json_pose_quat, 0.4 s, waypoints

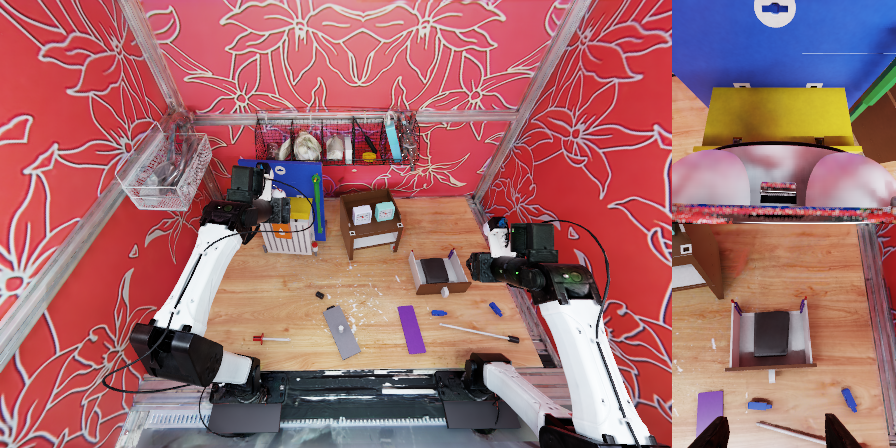R 228 -309 268, 64 0 -77, 0 -100 0, 59. L 384 243 326, 75 -8 -66, -10 -99 0, 85. Camera -153 63 862, 66 0 -75, -1 -100 -1
{"right": {"position": [0.228, -0.309, 0.268], "rotation": [0.001, -0.940, -0.001, -0.340], "gripper": 0.059}, "left": {"position": [0.384, 0.243, 0.326], "rotation": [0.022, 0.909, -0.045, 0.414], "gripper": 0.085}}

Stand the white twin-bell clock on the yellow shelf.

{"right": {"position": [0.228, -0.308, 0.268], "rotation": [0.002, -0.941, -0.001, -0.339]}, "left": {"position": [0.453, 0.238, 0.326], "rotation": [0.022, 0.900, -0.038, 0.434], "gripper": 0.045}}
